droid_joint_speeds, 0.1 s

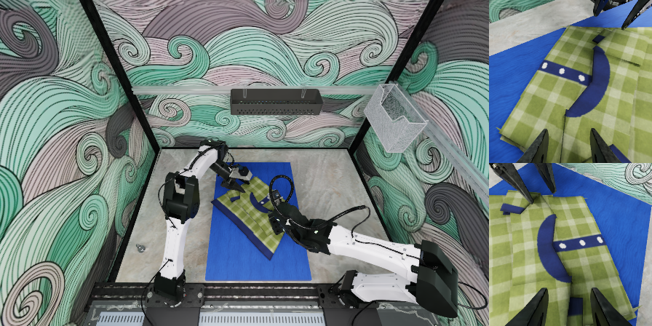R joints 57 72 45 -17 27 14, 253 -57 171, 74 28 -61, 45 -88 14, 42. L joints -16 132 118 -82 52 105, 376 58 153, -28 -74 -61, -90 42 -9, 42. Camera -135 57 899, 65 0 -76, 0 -100 0

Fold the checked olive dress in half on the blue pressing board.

[0.00, 0.07, -0.13, 0.18, 0.00, 0.00, 0.55, 0.00, -0.02, -0.21, 0.22, -0.01, 0.00, 0.56]
